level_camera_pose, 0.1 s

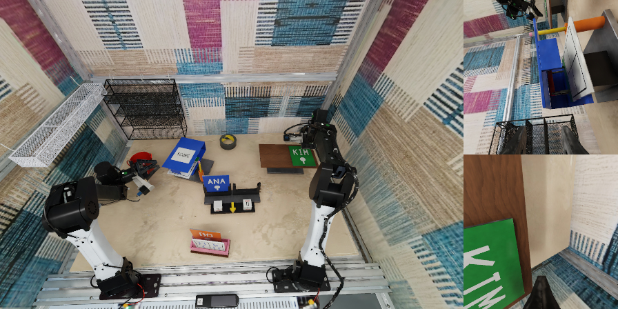R 358 654 650, 3 81 59, 2 -59 81, 0. L -347 634 484, 87 0 49, -6 99 12, 38. Camera 784, -1 76 65, 100 1 0
R590664413503581559502441581000 L413658371587500549494599512038

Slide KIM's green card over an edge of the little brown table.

R588664414504580560503440580000 L414661372588500548495599509038
